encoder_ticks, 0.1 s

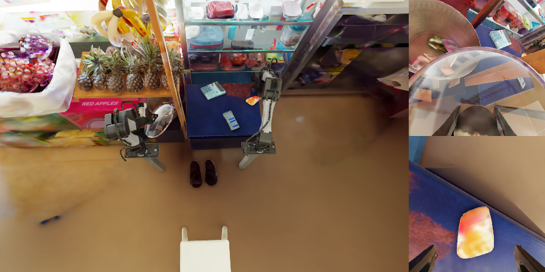R joints -11 162 121 -50 1 46, 483 -463 123, -2 -2 -100, -84 -55 2, 87. L joints 12 84 5 28 43 -6, 243 304 283, 59 -57 -57, -18 -78 59, 40. Camera -338 -14 1498, 33 -1 -94, -3 -100 0
1927,3894,3428,1481,2062,2573,87,2188,3003,2110,2362,2537,1979,40

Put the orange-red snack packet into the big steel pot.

1930,3912,3437,1490,2044,2587,87,2188,3003,2110,2362,2537,1979,0
